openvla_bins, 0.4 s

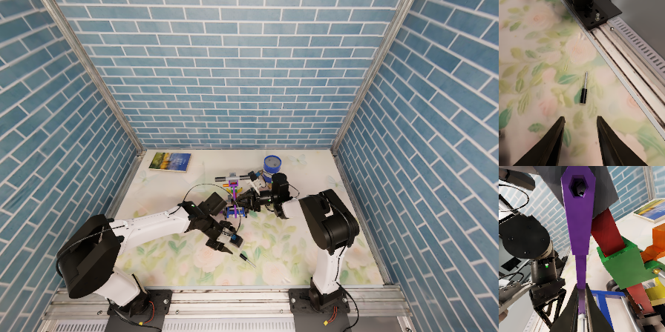R -51 141 739, -99 13 -6, -9 -27 96, 9. L -60 300 698, 59 69 41, -47 71 -52, 44. Camera 801, 1 -64 -77

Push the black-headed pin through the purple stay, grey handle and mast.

128 128 128 128 128 128 0 140 133 127 134 127 147 101
